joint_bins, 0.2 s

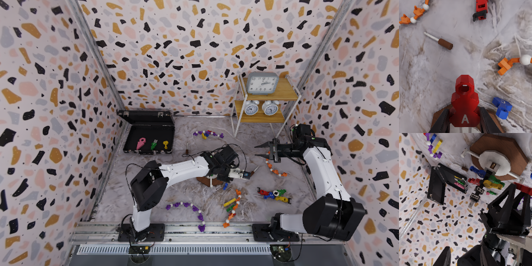R joints -12 79 73 -68 -57 73, 282 -217 255, 31 79 -53, -87 1 -50, 29. L joints -58 109 83 -30 9 53, 235 -119 118, 17 -55 -82, -89 28 -37, 33. Camera -129 62 879, 64 -2 -77, 0 -100 2

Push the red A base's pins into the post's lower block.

128 128 128 128 128 128 81 137 129 132 153 135 120 0
